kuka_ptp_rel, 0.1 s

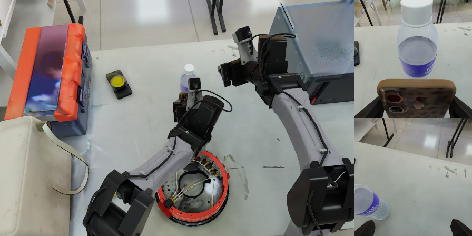R joints 1 109 99 -26 -13 -10, 549 -181 244, 78 25 -58, 30 -95 -1, 91. L joints -40 116 85 -4 -36 -21, 488 -46 155, 88 2 -47, 1 -100 -3, 74. Camera 30 23 877, 49 -2 -87, -9 -100 -2

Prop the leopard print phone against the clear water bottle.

R: GRIP(91.9)
L: PTP_REL {A1 0.16, A2 1.44, A3 0.46, A4 1.22, A5 -0.17, A6 0.06}
L: GRIP(32.9)
